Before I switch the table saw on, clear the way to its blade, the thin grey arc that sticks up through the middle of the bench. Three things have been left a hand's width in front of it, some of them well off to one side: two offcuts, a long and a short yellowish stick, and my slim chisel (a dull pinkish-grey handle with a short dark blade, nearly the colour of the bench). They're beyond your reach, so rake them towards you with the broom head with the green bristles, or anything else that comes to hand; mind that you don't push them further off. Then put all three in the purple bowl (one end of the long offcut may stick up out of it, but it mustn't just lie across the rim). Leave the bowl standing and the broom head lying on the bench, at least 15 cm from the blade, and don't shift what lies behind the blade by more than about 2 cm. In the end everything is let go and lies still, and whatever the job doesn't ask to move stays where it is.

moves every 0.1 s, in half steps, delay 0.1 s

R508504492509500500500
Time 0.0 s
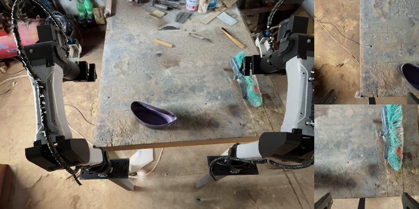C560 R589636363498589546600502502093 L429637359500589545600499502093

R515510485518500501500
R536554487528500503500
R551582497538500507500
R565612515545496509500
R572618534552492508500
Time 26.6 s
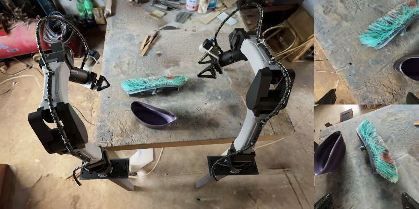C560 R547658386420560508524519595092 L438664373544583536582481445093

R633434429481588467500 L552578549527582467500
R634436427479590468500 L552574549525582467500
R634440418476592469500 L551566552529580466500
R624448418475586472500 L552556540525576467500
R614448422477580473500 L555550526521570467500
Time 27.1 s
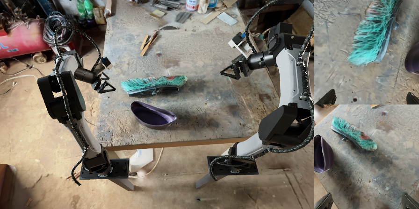C560 R571641372444573540570516569092 L444684385569571516543478412093

R589460439482562478500 L545530509512554473500
R568476451484548483500 L538512497507540475500
R545506474483532490500 L528494484500522480500
R534526494481522495500 L522486482496512482500
R527524501487514495500 L520486480491506484500
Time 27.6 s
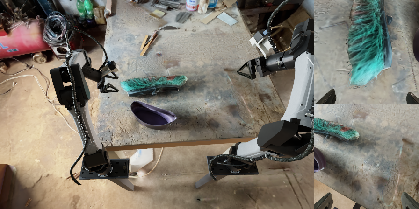C560 R583634364463581546588514545092 L448692390576564502514486402093

R523520503491512495500 L519488483489502485500
R522510499495512493500 L518490486490500487500
R518504496499512492500 L518492486490500487500
R518504496499510492500 L516494487489500490500
R518504496499510492500 L512498488490500491500
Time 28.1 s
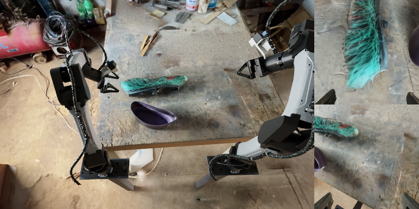C560 R584637365464583543589517543092 L449691389579562500512485402093

R516502497499508494500 L506498493494500496500
R510500498500506496500
R506500499
hold
hold
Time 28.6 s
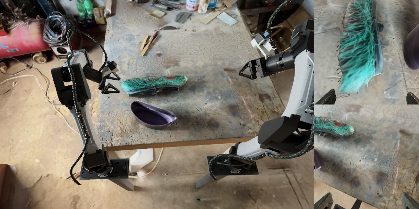C560 R587637364468584543591515539092 L451691388581559498512480403093

hold
hold
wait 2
L506522504502498495500
L514546507503498488500
L527564506503496481500
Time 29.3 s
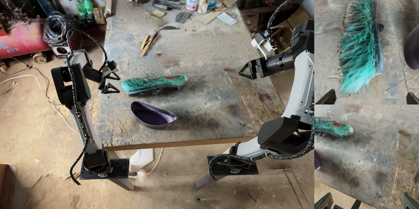C560 R587637364468584544591514539092 L451691388581559499512481402093

L538576503500496480500
L548568505502498484500
L550550511503498488500
L539532514505498491500
L533524512502496495500
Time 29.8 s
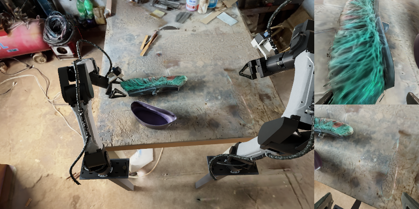C560 R587637364468584544591514539092 L458701389586551499510482402093

L530522509498494496500
L530520504497496497500
L523514503
L519510505
L517510504
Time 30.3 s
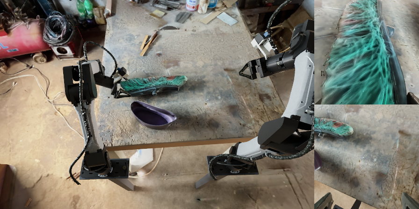C560 R587637364468584544591514539092 L463703391586551500510483402093

L520510502
L522510499
L524510500
L518508501
L511506500
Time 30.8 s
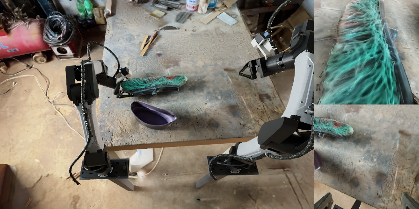C560 R587637364468584544591514539092 L466704391586551500510482402093

L506504499
L504502498
L504502498
L503502497
hold
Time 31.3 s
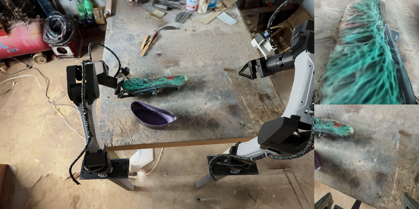C560 R587637364468584544591514539092 L467705391587550500511481402093

hold
hold
hold
hold
hold
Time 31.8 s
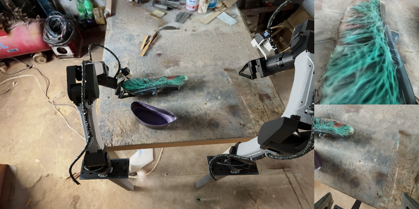C560 R587637364468584544591514539092 L468705391587548501512482402093

L499502498499500503460
L499502498499500503460
L498500501503500501460
L497500503503502503460
L497500503503502501460
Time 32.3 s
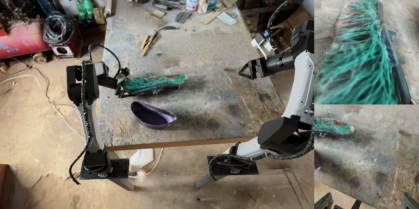C560 R587637364468584544591514539092 L468705391587549501512480403083

L498468505508502499490
L498434510514502496490
L499392507512502488490
L501352506510500478490
L500322524510490467490
L497306538508480459490
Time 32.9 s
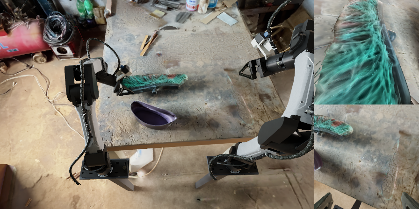C560 R587637365468584544591514539092 L467697391586551499510482402083

L483340586508454459490
L472378626507432460490
L464410657508418464490
L457426678512416467490
L452450695514414472490
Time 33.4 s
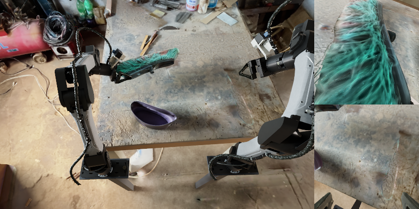C560 R587637365468584544591514539092 L462683405585546527539479410083

L444470707514410481490
L440468714518408486490
L439472710519408488490
L446482696519418494490
L449476684522426501490
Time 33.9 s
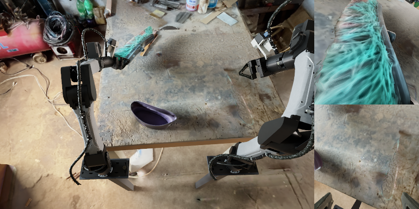C560 R587637365468584544591514539092 L452692438556550567583472452083

L461490641524450505490
L471512600518470507490
L481510563518486505490
L487500549519494505490
L491490539517496504490
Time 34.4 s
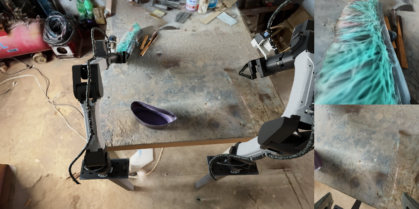C560 R587637365468584544591514539092 L448700452540553575592475469083

L489486535516496502490
L490482533516496502490
L491480530516496502490
L491480530516496502490
L489480531516496502490
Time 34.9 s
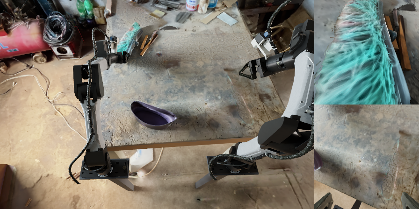C560 R587637365468584544591515539092 L448701453539553576592476469083

L490480528516498502490
L492478523515498500490
L496474517513500501490
L499472513511502500490
L502472510511502500490
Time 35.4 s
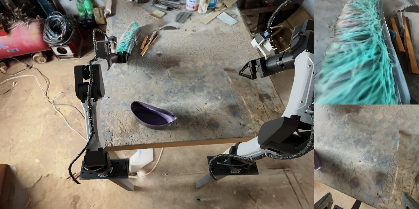C560 R587637365468584544591515539092 L447702456536551578593478471083

L504474509511504500490
L505478507508504499490
L503482503506504499490
L505486502
L504490500
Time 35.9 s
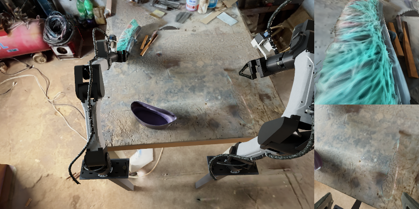C560 R587637365468584544591515539092 L447700457536549579593479470083

L504490500
L504492498
L502492499
L500494500
L500494500
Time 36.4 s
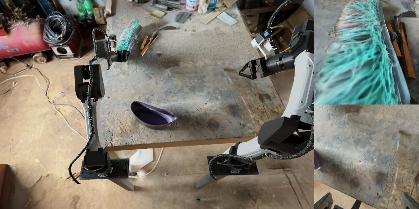C560 R587637365468584544591515539092 L447699457538548579593478469082

L500496500
L498496501
L498496501
L500496500
L500496500
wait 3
L498510501494498502507
L498524501486498504500
L498532501485498505500
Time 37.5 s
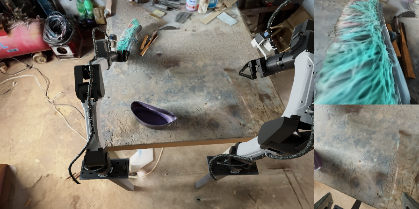C560 R587637365468584544591515539092 L447699457538548579592479468083

L497546499481498506500
L496562491480498504500
L495576485478496505500
L496578482479496502500
L495570485482496504500
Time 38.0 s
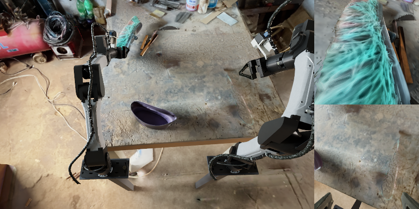C560 R587637365468584544591515539092 L447696459538550578593480468083

L496564486484496503500
L495562489486496502500
L497556488486496502500
L498542490489498500500
L499524492494498501500
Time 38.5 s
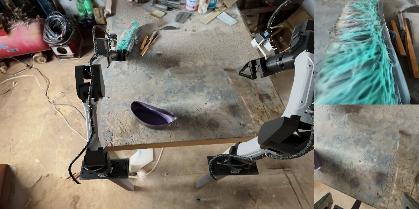C560 R587637365468584544591515539092 L447701458536553577593480470083

L499522492493498499500
L499520492493498499500
L499520494493498499500
L499520494493498499500
L501518493493498499500
L501514493
L499510494
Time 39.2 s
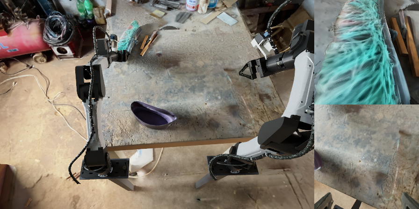C560 R587637365468584544591515539092 L447702458536553576593480470083

L499508494
L499508494
L500506496
L499504498
L499500498
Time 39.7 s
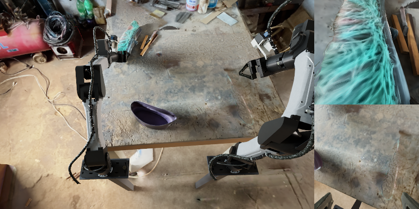C560 R587637365468584543591515539092 L447703457536555575593479471083

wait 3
L504498498501502502500
L506496498503506501500
L516498491503514501500
L525498487501520502500
L539498479501532502500
L554496470502542499500
L572496460499552498500
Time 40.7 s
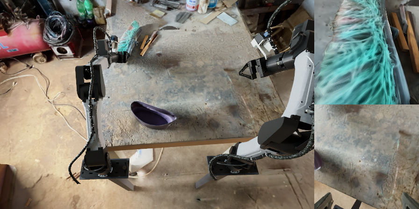C560 R587637365468584543591515539092 L448704456539555574592480466083

L584496453499556498500
L590496446499560498500
L595496443498560496500
L599496437498562496500
L605498430498564494500
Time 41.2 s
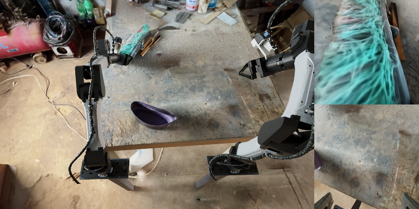C560 R587637365468584543591515539092 L454704451552556564583481448083

L609496424499566494500
L608496418499566492500
L602496414499566492500
L596496410497564493500
L590494406496564491500
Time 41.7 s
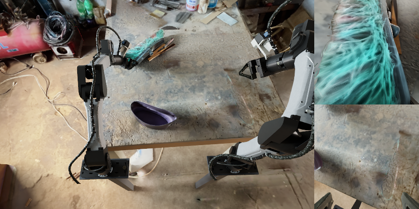C560 R587637365468584543591515539092 L465705442567557548567482428083

L584492402496562491500
L578486399498560490500
L572480399500558489500
L565470398502556490500
L559460396500554491500
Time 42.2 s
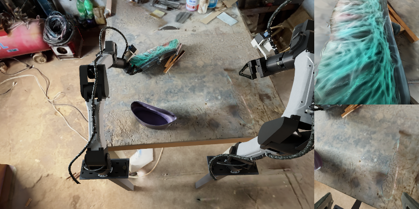C560 R587637365468584543591515539092 L473705431577557529544484412083

L555452391500552491500
L553448390500552491500
L546450391500550491500
L542450390502548488500
L536452397502544488500
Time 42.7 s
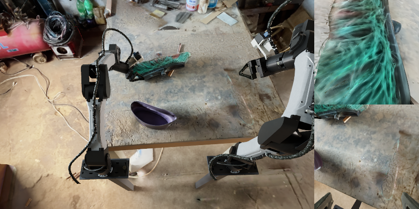C560 R587637365468584543591515539092 L479705415581558508521483404082

L530452404500540489500
L527452421500532489500
L522452436500526489500
L518458462500514489500
L515464480497506488500
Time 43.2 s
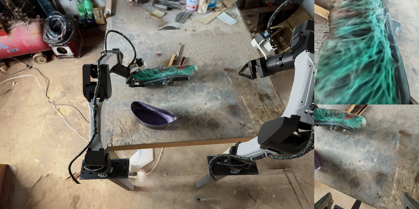C560 R587637365468584543591515539092 L481705405581558495506483402082

L516474511493494490500
L517486534491484489500
L523486562493476488500
L526486585495472489500
L530486589498474490500
